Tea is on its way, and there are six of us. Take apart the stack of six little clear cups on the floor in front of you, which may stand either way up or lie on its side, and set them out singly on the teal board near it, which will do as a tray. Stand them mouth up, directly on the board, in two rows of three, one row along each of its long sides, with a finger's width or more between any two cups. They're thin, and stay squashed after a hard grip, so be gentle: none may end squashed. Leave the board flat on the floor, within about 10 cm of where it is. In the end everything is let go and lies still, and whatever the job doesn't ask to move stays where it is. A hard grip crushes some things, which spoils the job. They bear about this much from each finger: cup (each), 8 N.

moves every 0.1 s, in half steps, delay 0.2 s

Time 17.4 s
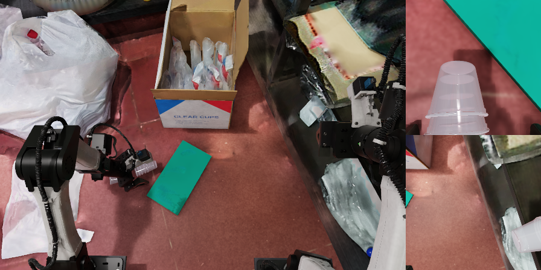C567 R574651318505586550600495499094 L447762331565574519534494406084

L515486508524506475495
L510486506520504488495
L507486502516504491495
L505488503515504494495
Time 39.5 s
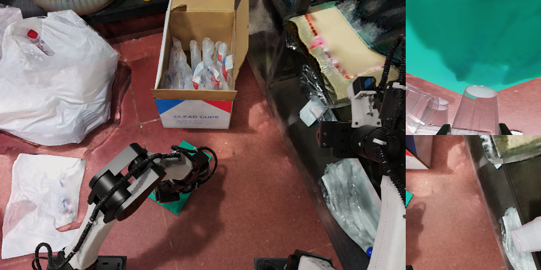C567 R574651318505586550600495499094 L459753310451587499517508402036

L501500518512500507500
L503496520512502505500
L504496522512502505500
L504496522512502505500
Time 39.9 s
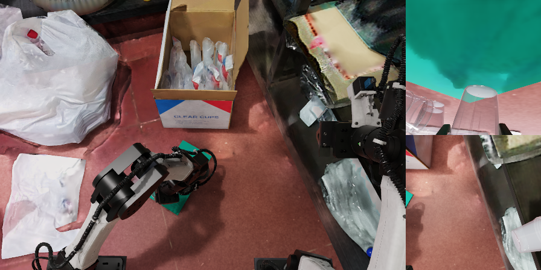C567 R574651318505586550600495499094 L459754310449586498517508402036

L504496522512502505500
L503496518510500506500
L501496512507500504500
L497498505
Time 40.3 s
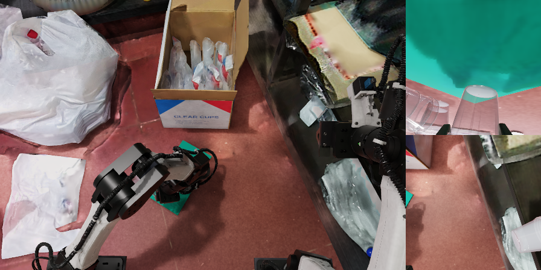C567 R574651318505586550600495499094 L459753311449586501517511402036

L496498499
L497500497
L497500497
L499500496
